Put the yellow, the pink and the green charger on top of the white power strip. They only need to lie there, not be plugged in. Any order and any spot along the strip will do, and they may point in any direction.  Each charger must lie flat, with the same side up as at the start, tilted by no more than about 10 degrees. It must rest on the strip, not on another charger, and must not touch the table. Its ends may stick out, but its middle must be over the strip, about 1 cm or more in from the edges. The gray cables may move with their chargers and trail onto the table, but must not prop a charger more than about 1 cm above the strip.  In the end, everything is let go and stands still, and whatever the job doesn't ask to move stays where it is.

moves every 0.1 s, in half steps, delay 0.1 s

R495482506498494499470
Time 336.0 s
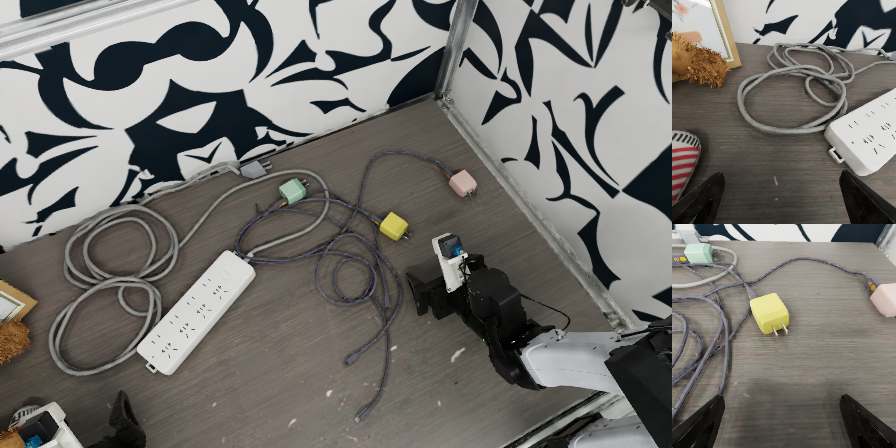C562 R541690327464552577590500543095 L404681265467542585591491540095

R490466515495486496470
R481440531494476495484
R472424542492466494500
R468440538486460489500
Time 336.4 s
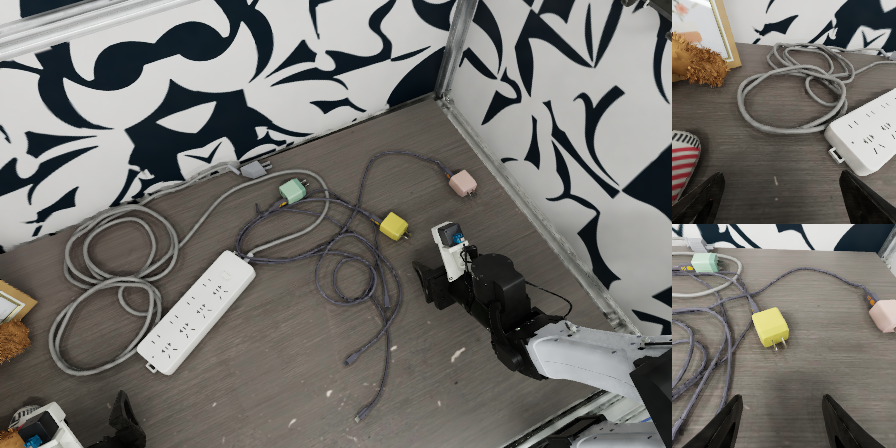C562 R539681333459551575587499549065 L404681265467542585591491540095

R466466527480456487500
R467494520477456484500
R469516514476458486500
R474526507477464487500
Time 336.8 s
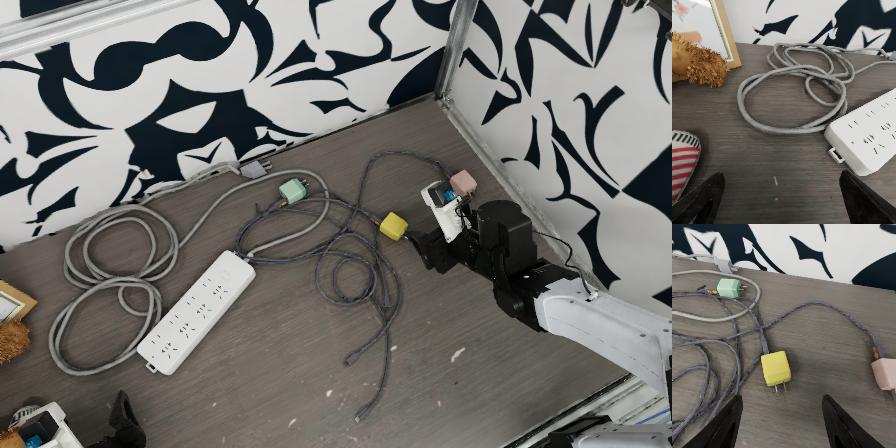C562 R534673341448557564577498564065 L404681265467542585591491540095

R480526502482470491500
R483520502488476493500
R485516506489480494500
R487512507491484495500
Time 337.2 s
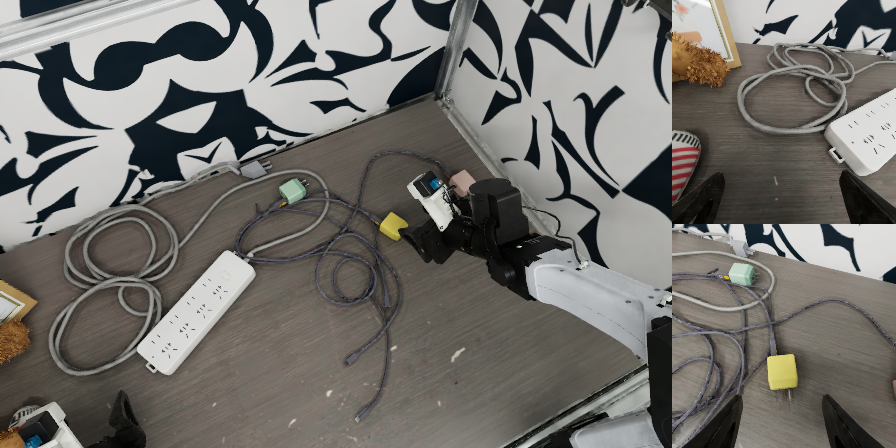C562 R532675343444562555570499572065 L404681265467542585591491540095

R489508511492486497500
R490508510494486498500
R490510510494486498500
R493508505494490498500
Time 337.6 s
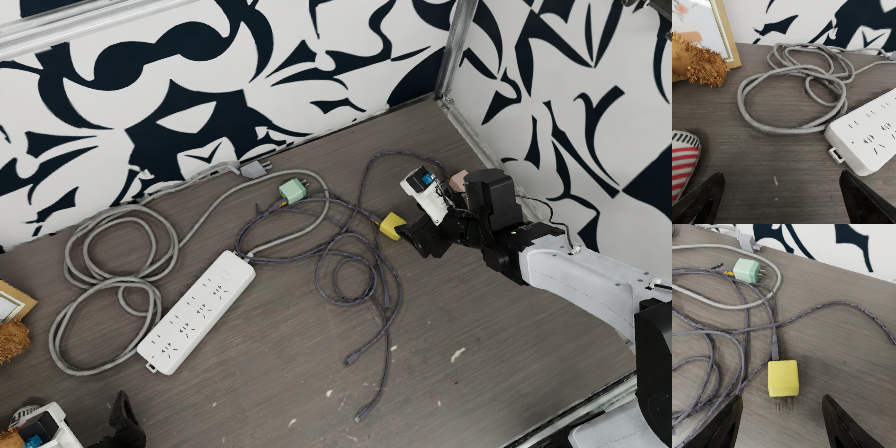C562 R530677345442564550565500576065 L404681265467542585591491540095

R496506502496492499500
R498502499496494499500
hold
hold
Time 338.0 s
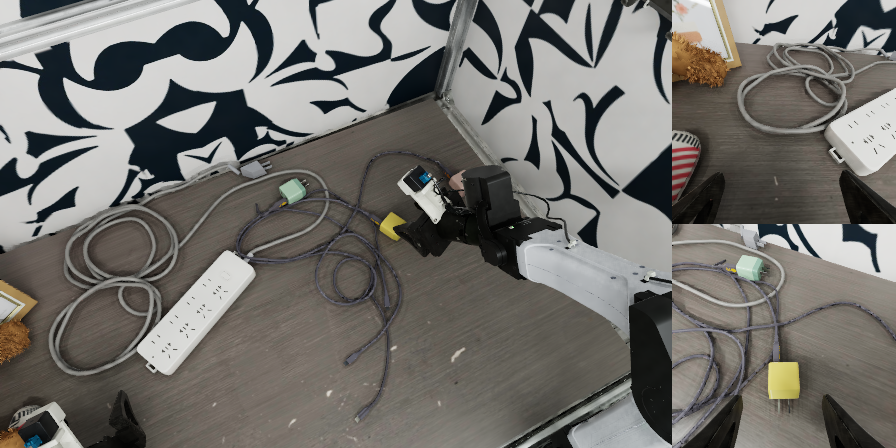C562 R530677345441565548563500578065 L404681265467542585591491540095

hold
hold
hold
hold
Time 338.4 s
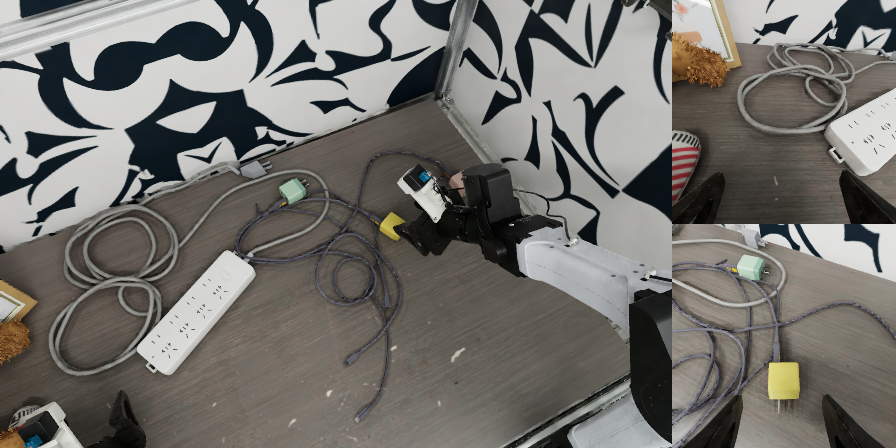C562 R530677345441566547562500578065 L404681265467542585591491540095

hold
hold
hold
hold
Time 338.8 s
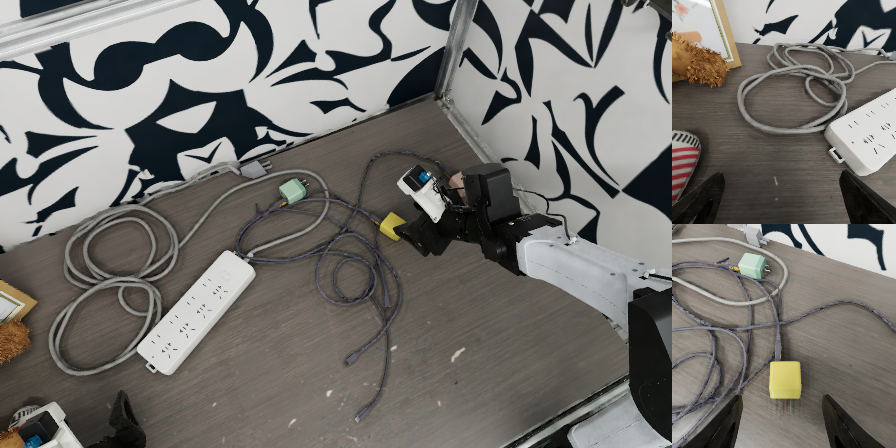C562 R530677345441566546562501579065 L404681265467542585591491540095

hold
R492516507
R486530512
R478546516
R475546519503498502500
R474536520508498503500
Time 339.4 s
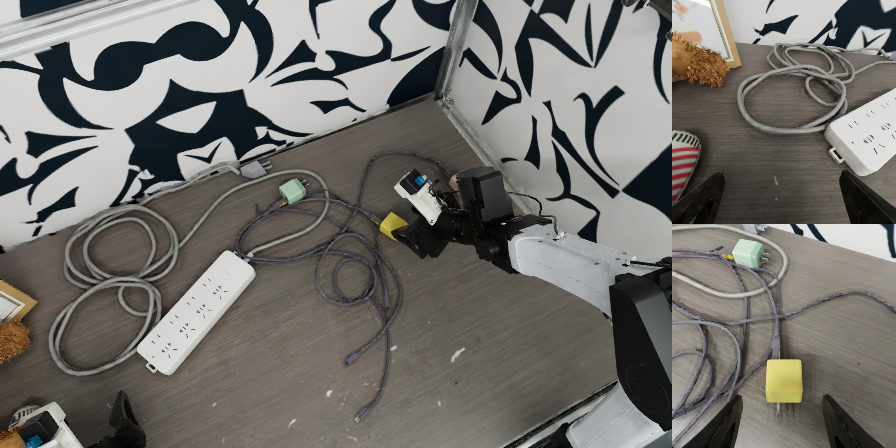C562 R529684346441568544562503579065 L404681265467542585591491540095

R475516516508500503500
R476506514509500505500
R477504513509500505500
R481510511508500503500
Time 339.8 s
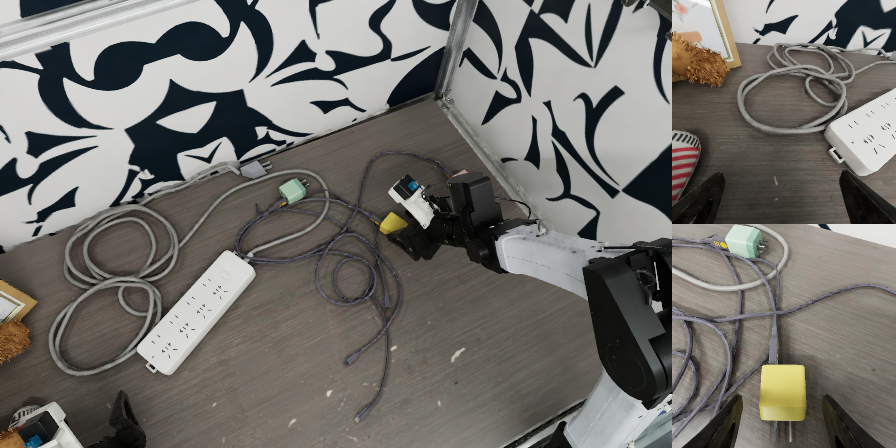C562 R527689348440567544561503579065 L404681265467542585591491540095

R484514508
R483512505
R483512505
R483512505
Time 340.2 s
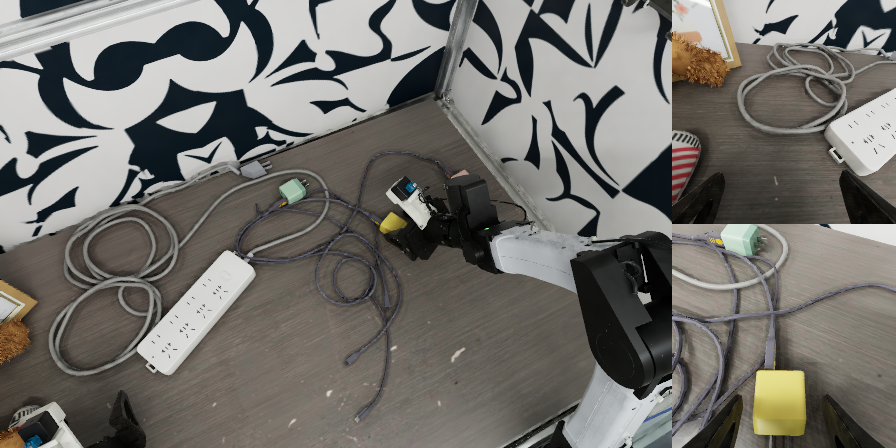C562 R527692349440567544561502579065 L404681265467542585591491540095

R485512503
R488506503
R489500501
R489498501
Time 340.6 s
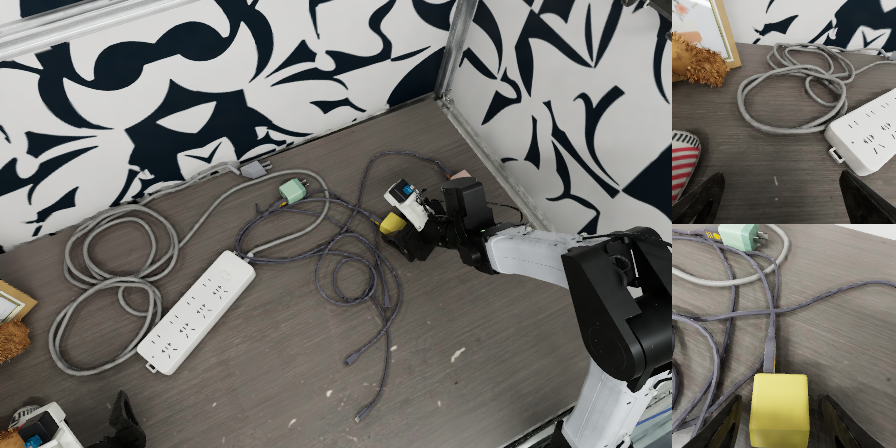C562 R526694349440566544560502580065 L404681265467542585591491540095

R490498500
R490498500
R490500500
R490500500
R491500498
R491500498
R490500500
R491500498
R491500498
R491500498
R491500498
R491500498
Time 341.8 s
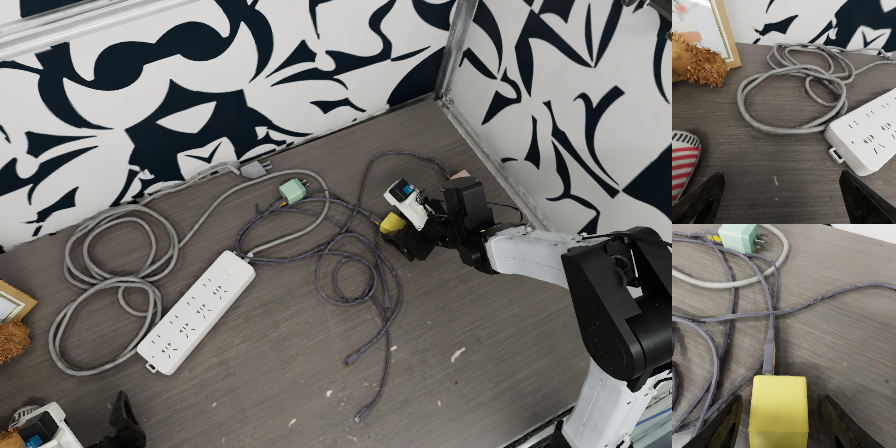C562 R526693349439566545560502580065 L404681265467542585591491540095

R493500499
R497502498
R501504498
R502506497
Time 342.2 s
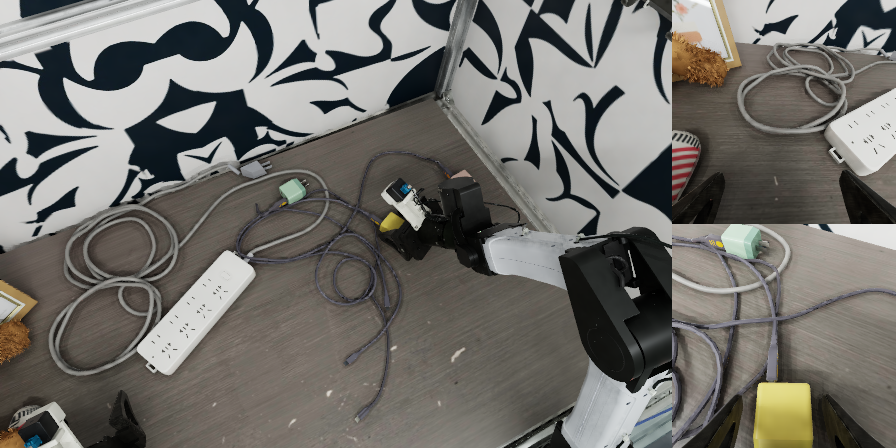C562 R524693350439565546561501579065 L404681265467542585591491540095

R502506497
R502506497
R502506497
R502506497
R502506497
R502506497
R502506497498502499460
R501506496498502499460
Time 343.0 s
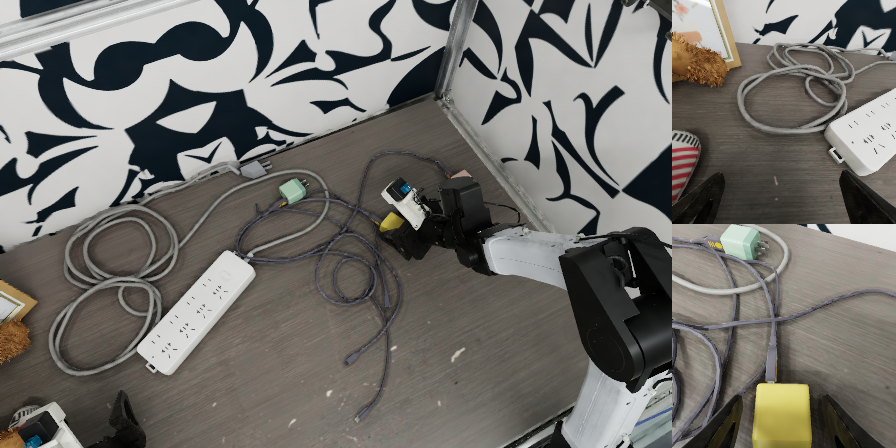C562 R524693350439565546561501579047 L404681265467542585591491540095

R501506496498502499460
R501506496498500499464
R502506494498500499464
R502506494498500499464
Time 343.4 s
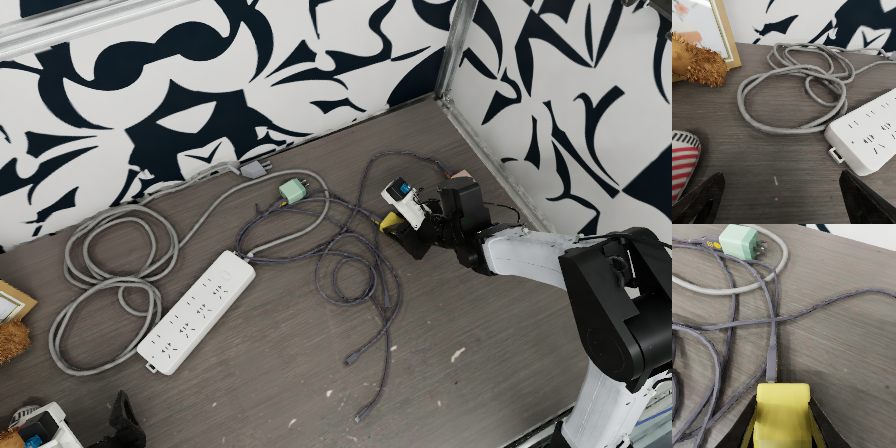C562 R524693350440565546561501579037 L404681265467542585591491540095

R502506494
R504506495
R502506494
R502506494
R502480494
R502454494
R491426475498508499490
R480400461500518500490
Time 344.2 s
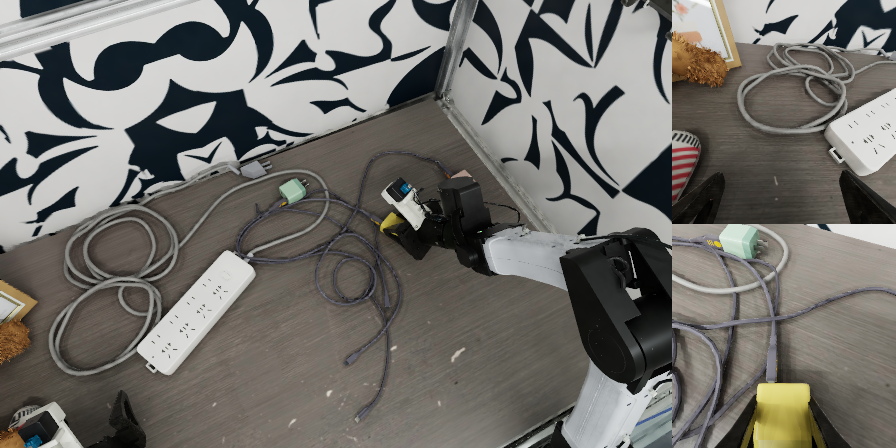C562 R525692349441567545562502578037 L404681265467542585591491540095

R466406443502530501490
R464432429502540501490
R482472442497538500490
R490488449496544499490
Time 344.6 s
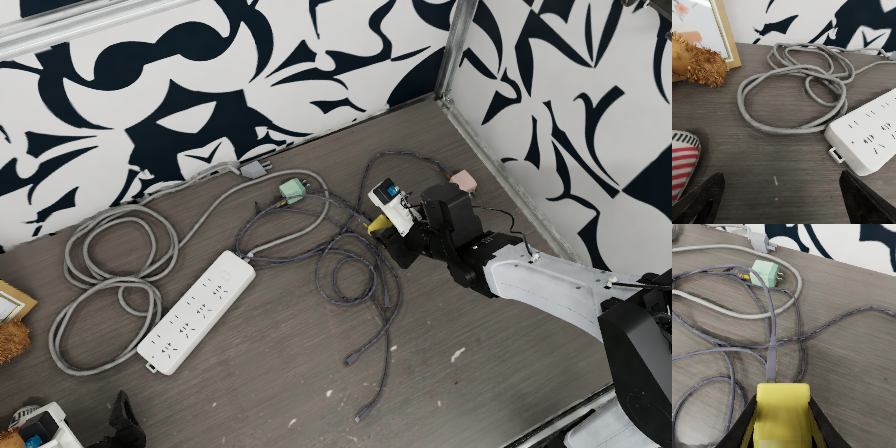C562 R515680337446566552570501572037 L404681265467542585591491540095

R490482451500550500490
R493474457504548501490
R484464449506548502490
R487464452506552505490
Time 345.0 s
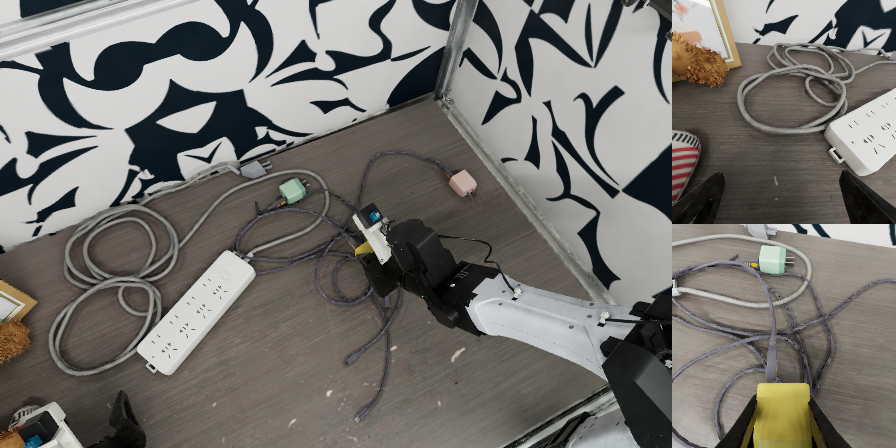C562 R510681328457568560581500559037 L404681265467542585591491540095

R493470457505548504490
R491470453505550504490
R491464453506554502490
R488460460508548503490
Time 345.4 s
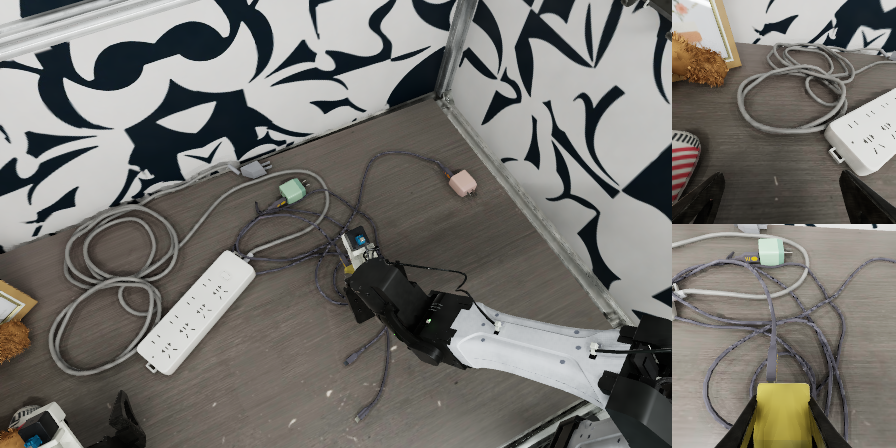C562 R506681318468569566590499545037 L404681265467542585591491540095

R485468458508552503490
R491490453506556499490
R501500460504550495490
R503508457505550497490
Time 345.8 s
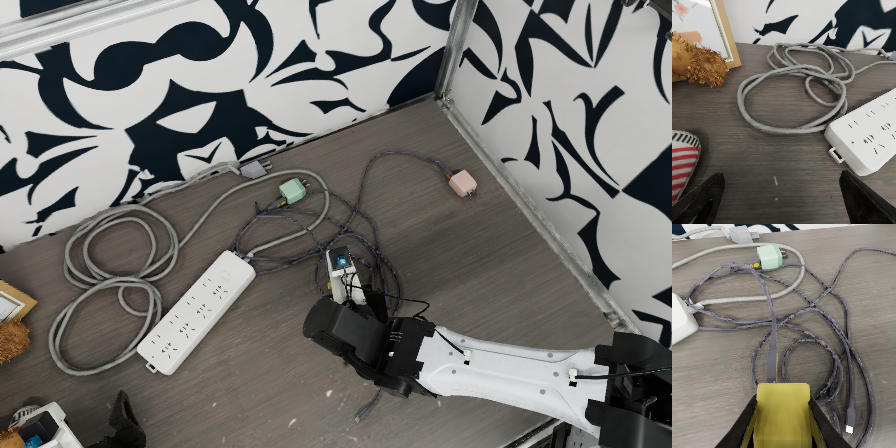C562 R497678307481567572597501525037 L404681265467542585591491540095

R510510465505552497490
R508510468508548496490
R511512470508542496490
R520510480509536495490
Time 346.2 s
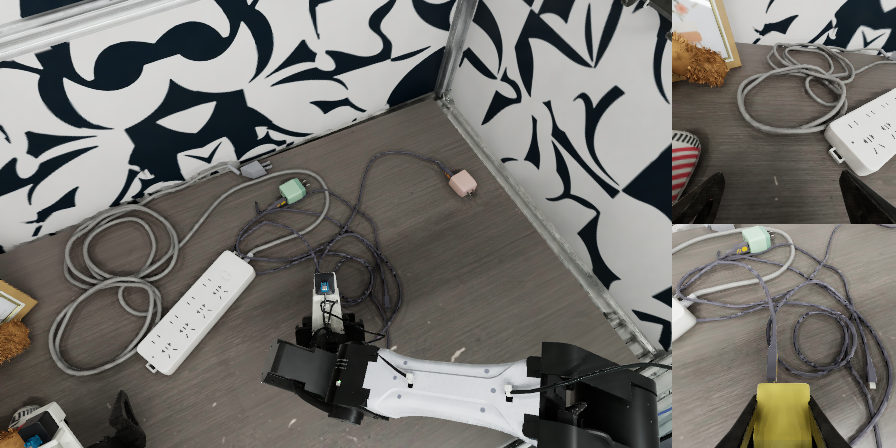C562 R493683300495568573600502506037 L404681265467542585591491540095

R521506489509532495490
R519502492509526492490
R518494496509520492490
R518492496509516492490
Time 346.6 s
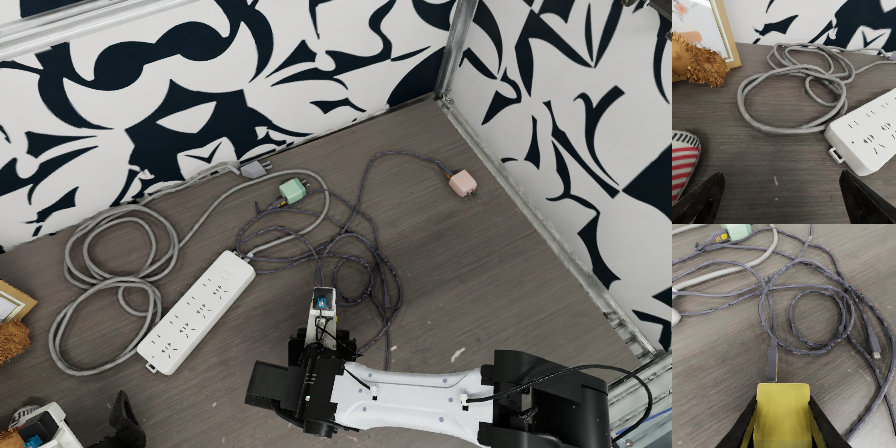C562 R492687297504568573600502493037 L404681265467542585591491540095

R518490499509514492490
R517494498510514490490
R514494498510512490490
R514494498510512490490
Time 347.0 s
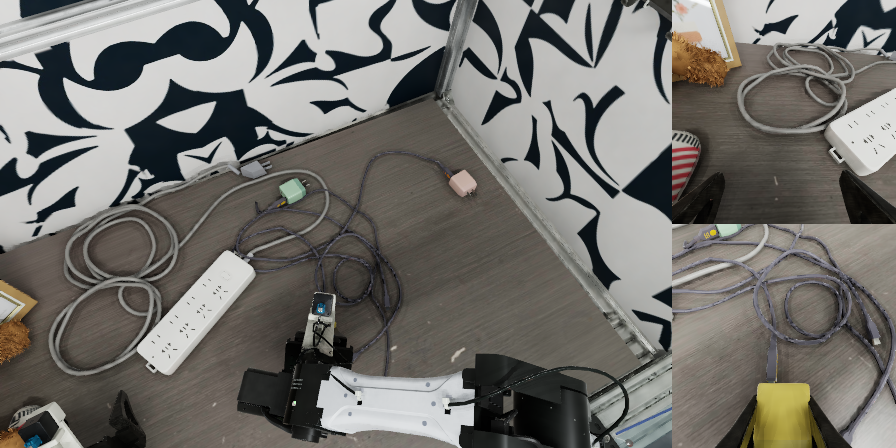C562 R492688295507568573599503488037 L404681265467542585591491540095

R517490501509508489490
R519484505509506489490
R521482509510504487490
R519482508510502487490
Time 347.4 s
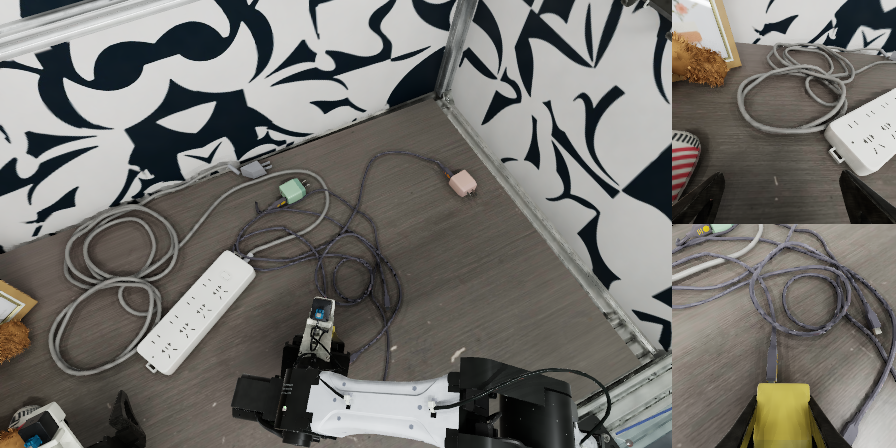C562 R492689294509568572599503484037 L404681265467542585591491540095

R518482509510500487490
R518482509510500487490
R518482509510500487490
R518482509510500487490
R518482509510500487490
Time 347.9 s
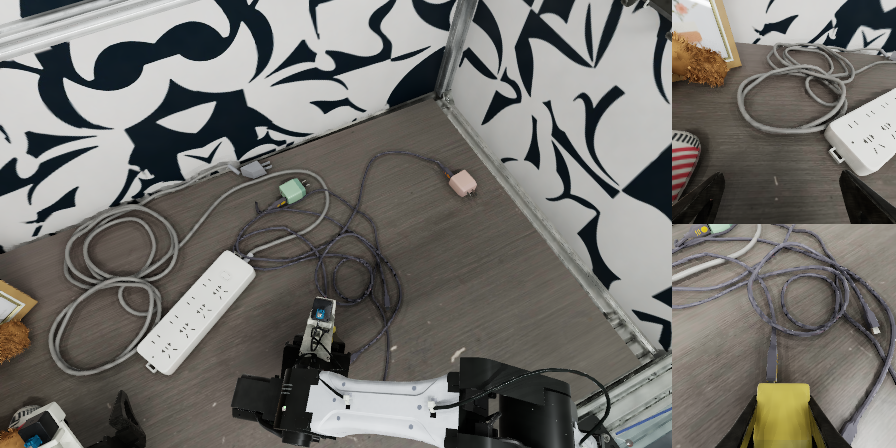C562 R492689294510568573599503484037 L404681265467542585591491540095

R518482509510500487490
R515484507509500489490
R509488505506500492490
R505492504
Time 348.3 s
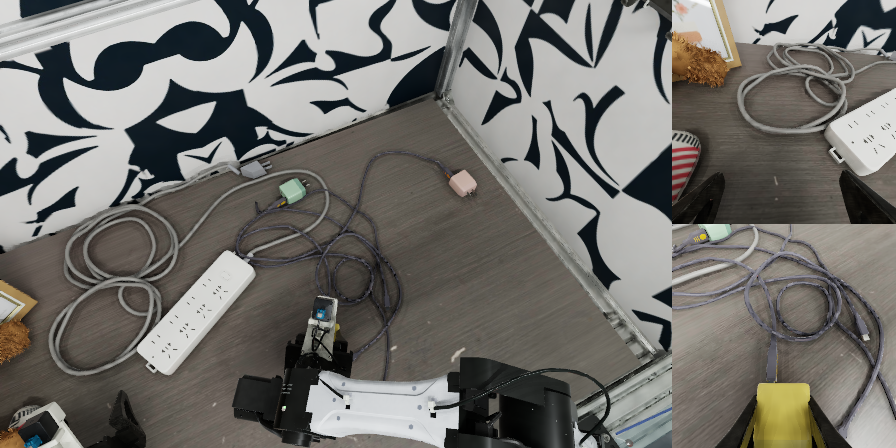C562 R494688295513565575599500484037 L404681265467542585591491540095

R503494502
R502496501
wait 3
R502504501
R502510501
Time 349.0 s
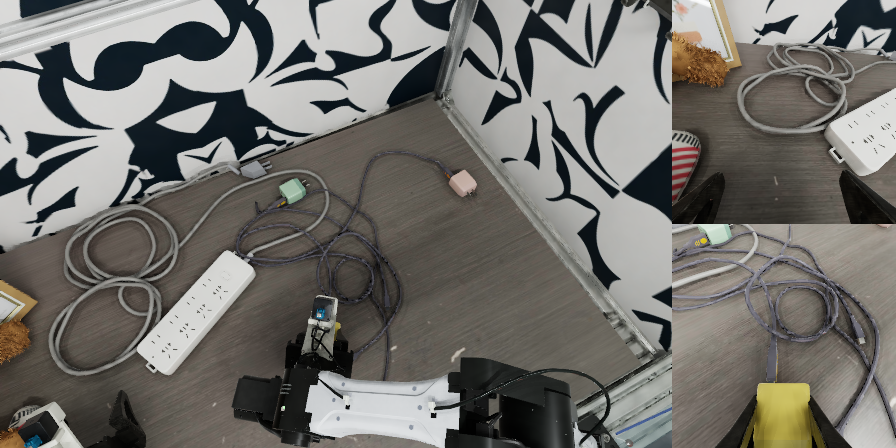C562 R494687295513565575599499484037 L404681265467542585591491540095

R503512500
R501518498
R501520498
R501522498
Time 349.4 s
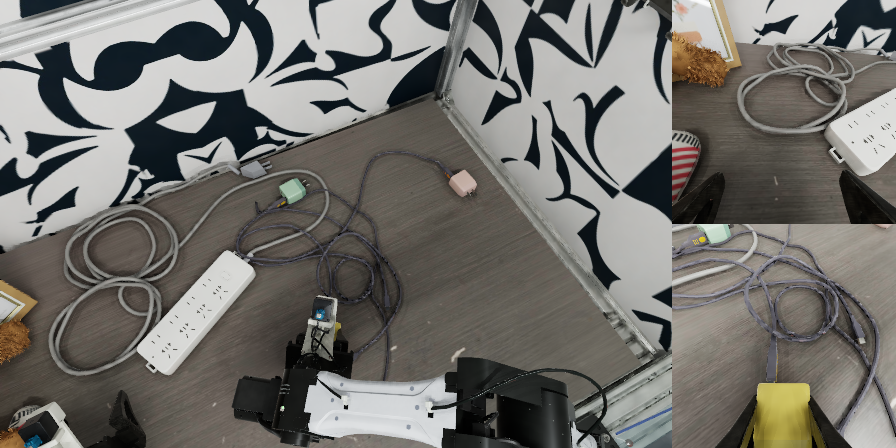C562 R494688295514564575599498484037 L404681265467542585591491540095

R503524500
R504526498
R504524498
R504526498
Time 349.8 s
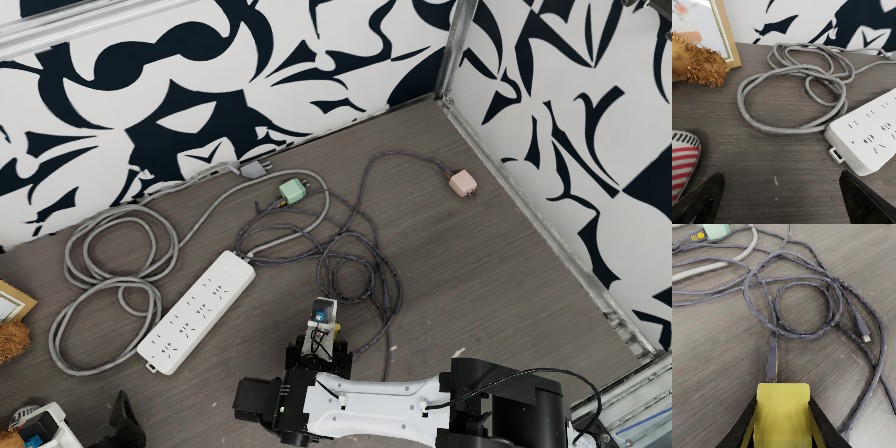C562 R494690295514564576599498484037 L404681265467542585591491540095

R505528497
R507526498
R505528497
R505530497
